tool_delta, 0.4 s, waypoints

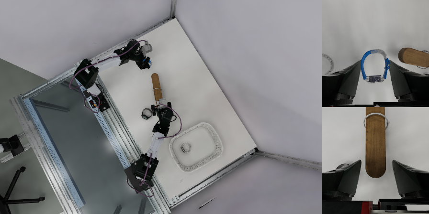R 11 1311 172, -16 51 84, 98 1 18, 76. L -81 1309 460, 74 67 9, 39 -31 -87, 66. Camera 1397, 1 99 12, 100 -1 0

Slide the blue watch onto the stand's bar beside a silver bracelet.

R497499501500500500462 L502508502513477455486
